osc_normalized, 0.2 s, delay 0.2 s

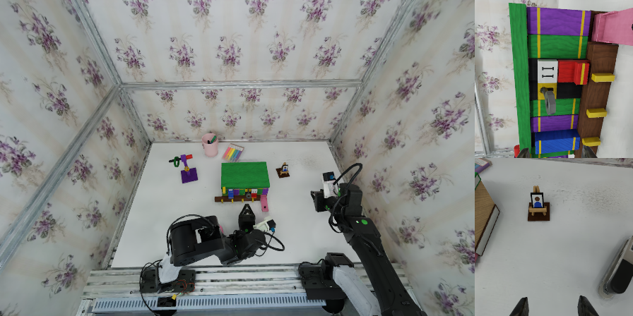R 277 -293 179, 80 11 -59, 13 -99 0, 43. L 254 -7 85, 99 -7 -14, -15 -8 -99, 40. Camera -118 48 884, 64 -2 -77, -2 -100 0

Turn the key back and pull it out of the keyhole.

[0.000, 0.000, 0.000, 0.000, 0.000, 0.000, 0.09, 0.026, -0.014, -0.016, 0.018, -0.008, 0.009, 0.14]
